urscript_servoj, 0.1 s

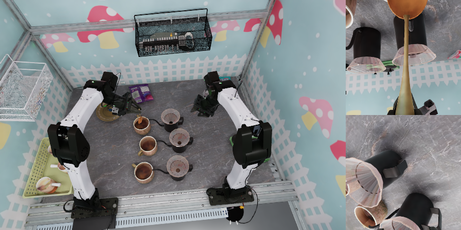R joints 8 99 89 -64 -22 35, 361 -189 180, 18 41 -89, -36 -82 -45, 39. L joints -14 115 107 -69 45 -100, 384 86 204, -2 -72 -69, 99 -13 10, 16. Camera -137 -48 933, 55 -3 -84, -8 -100 -2
servoj([0.1408, 1.7272, 1.5472, -1.1210, -0.3869, 0.6096]) # right
rq_move(148) # right
servoj([-0.2522, 2.0047, 1.8705, -1.2094, 0.7846, -1.7391]) # left
rq_move(210) # left

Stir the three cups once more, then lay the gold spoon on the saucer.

rq_move(147) # right
servoj([-0.2529, 1.9912, 1.8838, -1.2185, 0.7745, -1.7350]) # left
rq_move(255) # left
